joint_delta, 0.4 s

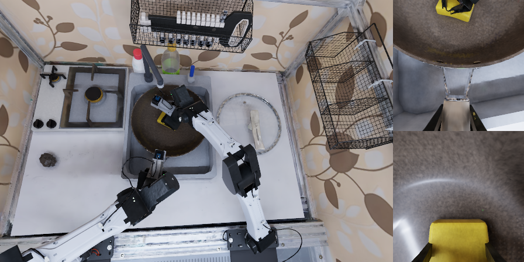R joints 29 144 120 -40 -17 -28, 489 27 32, 23 48 -85, 88 -47 -2, 52. L joints -58 87 52 -27 -26 -39, 253 52 102, 60 -12 -79, -20 -98 -1, 28. Camera 143 9 862, 32 -13 -94, -4 -99 12

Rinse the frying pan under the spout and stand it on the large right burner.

R513397309597522514489 L500500500500500500472
